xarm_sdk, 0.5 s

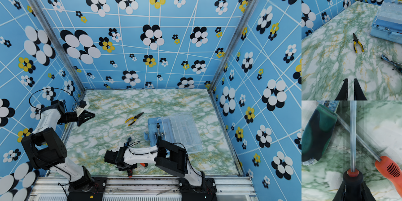R 103 83 16, 13 1 -99, 17 -98 1, 24. L 342 314 196, 43 -75 -51, -86 -50 2, 11. Camera -114 -53 901, 63 1 -77, 1 -100 -1
right.set_servo_cartesian([102.5, 82.9, 15.7, 179.2, -7.5, 10.1])
right.set_gripper_position(219)
left.set_servo_cartesian([342.1, 314.3, 195.7, 178.2, -59.1, -58.2])
left.set_gripper_position(102)

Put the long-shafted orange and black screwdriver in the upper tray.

right.set_servo_cartesian([95.9, 60.7, 70.5, 174.4, -5.3, 11.3])
right.set_gripper_position(0)
left.set_servo_cartesian([341.7, 314.3, 195.0, 178.0, -59.0, -58.0])
left.set_gripper_position(96)
